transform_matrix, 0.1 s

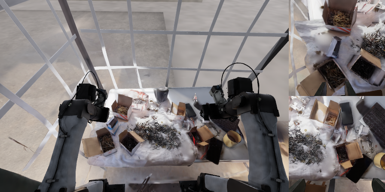R 270 -287 310, 44 2 -90, 3 -100 0, 92. L 303 238 275, 45 -8 -89, -19 -98 -1, 26. Camera -44 48 813, 66 -3 -75, -4 -100 0
right matrix: 0.898 0.028 0.439 0.270 0.024 -1.000 0.016 -0.287 0.439 -0.004 -0.898 0.310; gripper: 0.092
left matrix: 0.872 -0.188 0.451 0.303 -0.172 -0.982 -0.077 0.238 0.457 -0.011 -0.889 0.275; gripper: 0.026

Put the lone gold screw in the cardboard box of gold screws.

left matrix: 0.862 -0.277 0.425 0.314 -0.258 -0.961 -0.103 0.219 0.437 -0.021 -0.899 0.254
